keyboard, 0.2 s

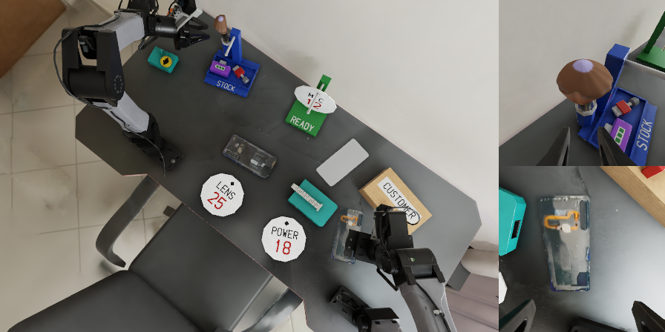R 312 860 -53, 3 100 7, 97 -1 -26, 92. L -132 823 566, 88 44 19, 20 1 -98, 29. Camera 952, 0 98 19, 100 0 0

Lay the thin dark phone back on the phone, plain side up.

R> a15 f24 s1 k2 q2 j1 L> w1 x1
